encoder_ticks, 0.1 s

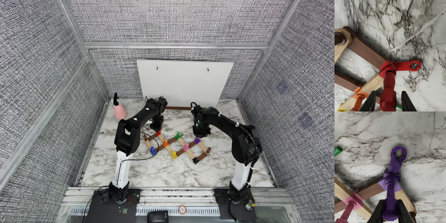R joints 25 111 87 -66 0 22, 328 -151 76, 0 0 -100, 5 -100 0, 19. L joints -25 126 110 -74 1 -101, 385 121 84, 0 -1 -100, 97 -25 0, 35. Camera -124 59 886, 64 0 -77, 0 -100 0
2331,3309,3033,1295,2046,2297,19,1764,3476,3298,1208,2065,901,35

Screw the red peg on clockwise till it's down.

2331,3309,3033,1295,2046,2297,0,1764,3475,3294,1213,2065,902,36
